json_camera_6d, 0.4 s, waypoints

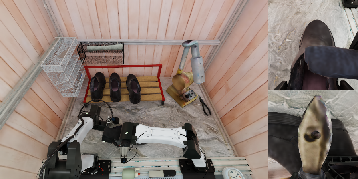R -60 269 714, -13 30 95, -99 -3 -12, 33. L -89 247 771, 84 33 43, 4 75 -66, 67. Camera 871, 1 -64 -77
{"right": {"position": [-0.060, 0.269, 0.714], "rotation": [0.011, 0.954, -0.301, -0.992, -0.028, -0.124], "gripper": 0.033}, "left": {"position": [-0.089, 0.247, 0.771], "rotation": [0.541, -0.569, -0.620, 0.039, 0.753, -0.657], "gripper": 0.067}}

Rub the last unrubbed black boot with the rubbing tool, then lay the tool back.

{"right": {"position": [-0.046, 0.276, 0.685], "rotation": [-0.164, 0.930, -0.328, -0.979, -0.195, -0.063], "gripper": 0.000}, "left": {"position": [-0.090, 0.255, 0.775], "rotation": [0.566, -0.545, -0.619, 0.022, 0.760, -0.649], "gripper": 0.026}}
